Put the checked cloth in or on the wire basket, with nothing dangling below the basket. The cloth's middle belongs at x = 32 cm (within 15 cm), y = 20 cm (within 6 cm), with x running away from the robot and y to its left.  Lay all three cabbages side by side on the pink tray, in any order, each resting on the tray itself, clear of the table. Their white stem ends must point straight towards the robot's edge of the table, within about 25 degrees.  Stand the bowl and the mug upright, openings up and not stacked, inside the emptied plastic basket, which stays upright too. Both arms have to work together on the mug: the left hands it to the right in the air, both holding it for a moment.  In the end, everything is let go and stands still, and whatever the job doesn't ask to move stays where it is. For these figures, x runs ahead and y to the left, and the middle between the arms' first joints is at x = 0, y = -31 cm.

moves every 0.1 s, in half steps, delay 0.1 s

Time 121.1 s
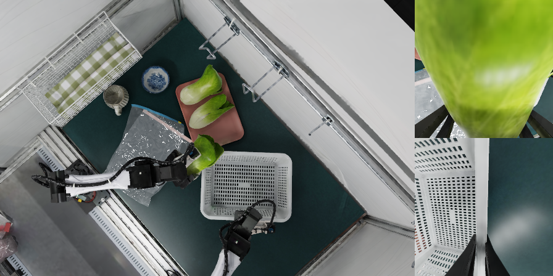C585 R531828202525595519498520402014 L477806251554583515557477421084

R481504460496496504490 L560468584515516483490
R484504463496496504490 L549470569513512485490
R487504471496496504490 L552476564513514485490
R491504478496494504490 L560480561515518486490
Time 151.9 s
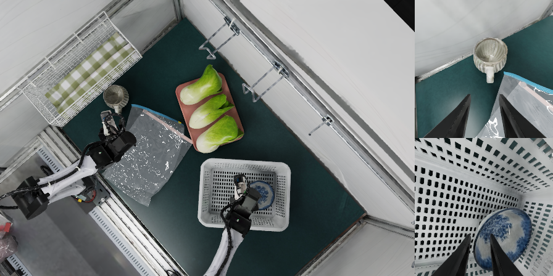C585 R534838222526592530593468519034 L395829294478566572597506524049

R496506498 L518538560503508489500
R496502498 L525528556505510487500
R496496496501500501500 L525522550506510486500
R496480496504500499500 L526510536506510486500
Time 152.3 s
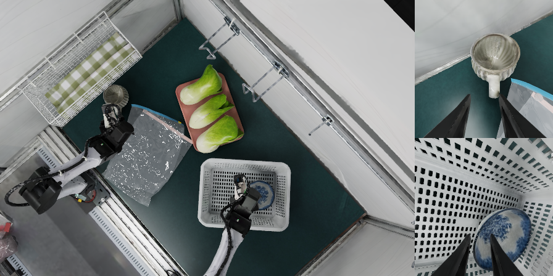C585 R534838222526592530593468519034 L393836302477566571597507524049

R495462494509500497500 L522504520503508489500
R493440493511500495500 L524496513505508490500
R492420491516500493500 L522496509503506492500
R477420496516496496500 L518498508502506490469
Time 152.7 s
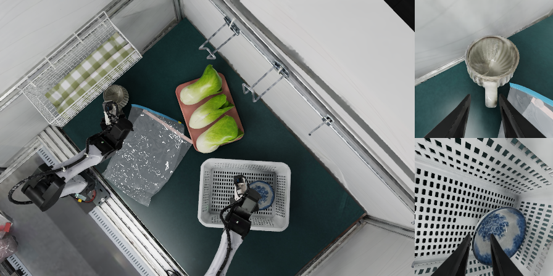C585 R534834222527591532592466518034 L394837304479566573597506523049

R463432499513490502500 L517500506500504492469
R439448505507484510506 L515500505502504493465
R416456513505478517506 L508500503502502496482
R423464515504480516500 L507500502502502496484
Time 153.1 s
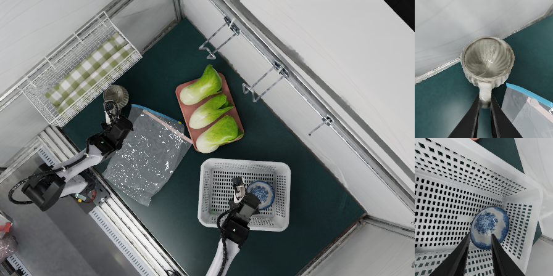C585 R531824223528588539591463517038 L395837305482566573598503521017

R419454519508478517500 L507500502500502497484
R417446520508478517500 L507500502500502497484
R417446520508478517500 L507500502
R407444524509476519500 L507486502
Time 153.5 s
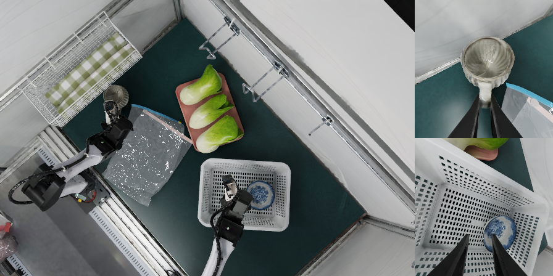C585 R521820227518589543592469526039 L395837305482566573598503521017

R402448521508476520500 L506472500
R406452517505478520500 L506462500
R405452518507478519500 L509440492503504497490
R402454518506478521500 L512420489506506497490
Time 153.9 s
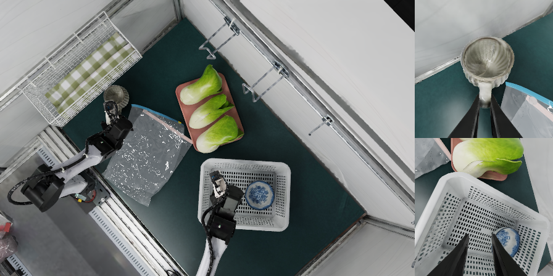C585 R510814232508588547590474535039 L396837304483567572598503520017

R408462516505478520500 L510410490510506499490
R405462515504478521500 L520402484516514499490
R402466518504476521500 L528404471517520501490
R406474517502478520500 L527414464517522501490
